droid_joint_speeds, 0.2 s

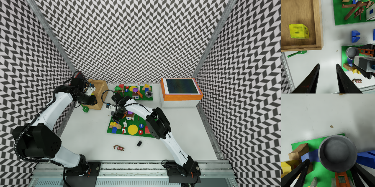R joints 48 139 120 -50 -14 -22, 338 136 53, 4 42 -91, 95 -29 -9, 91. L joints 2 95 85 -58 6 9, 384 296 178, 36 -12 -93, -16 -98 6, 39. Camera -47 -54 795, 64 1 -77, 0 -100 -1

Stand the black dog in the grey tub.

[0.00, 0.27, 0.55, -0.28, -0.01, 0.02, 0.01, 0.00, 0.00, 0.00, 0.00, 0.00, 0.00, 0.59]
